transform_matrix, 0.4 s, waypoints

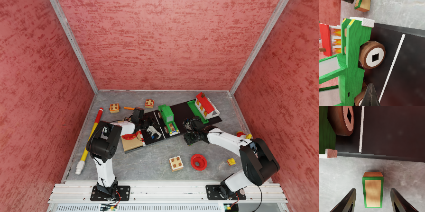R 300 -144 41, 36 17 -92, 42 -91 0, 52. L 379 49 60, 26 -81 -53, -36 43 -83, 0. Camera -119 58 886, 63 -1 -78, -1 -100 1
right matrix: 0.834 0.418 0.359 0.300 0.384 -0.908 0.166 -0.144 0.395 0.000 -0.918 0.041; gripper: 0.052
left matrix: -0.897 -0.359 0.256 0.379 -0.402 0.428 -0.809 0.049 0.181 -0.829 -0.529 0.060; gripper: 0.000

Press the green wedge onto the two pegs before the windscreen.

right matrix: 0.840 0.419 0.344 0.299 0.389 -0.908 0.156 -0.145 0.378 0.003 -0.926 0.030; gripper: 0.051
left matrix: -0.898 -0.359 0.256 0.379 -0.402 0.428 -0.809 0.049 0.181 -0.829 -0.529 0.060
